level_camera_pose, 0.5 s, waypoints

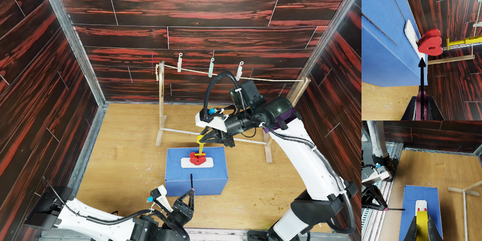R 70 514 339, -79 62 -1, -4 -3 100, 13. L 32 675 214, 48 18 86, 29 -96 4, 17. Camera 893, 0 78 63, 100 0 0
R517629335421562499496497600013 L508669303548518586529404504017

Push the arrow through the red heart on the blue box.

R517628335421562499496496600000 L510666304547516587525403505004
